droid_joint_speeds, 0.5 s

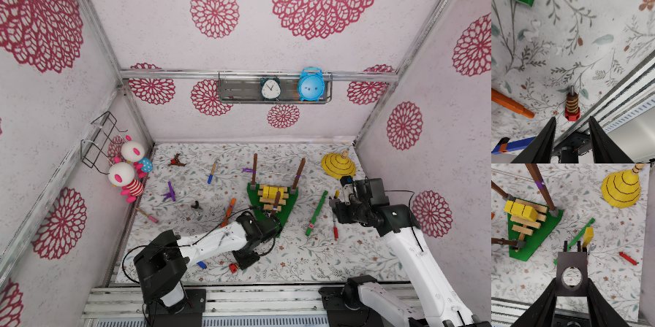R joints 7 60 61 -61 -1 0, 247 -269 206, 50 7 -86, 14 -99 0, 39. L joints -61 94 64 -65 1 -3, 125 78 70, -4 8 -100, -86 -51 0, 47. Camera -93 83 909, 62 -3 -79, -2 -100 2

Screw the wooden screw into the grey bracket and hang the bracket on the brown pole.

[0.00, 0.00, 0.00, 0.00, 0.00, 0.00, 1.00, 0.00, 0.07, -0.19, 0.22, 0.02, 0.00, 0.48]
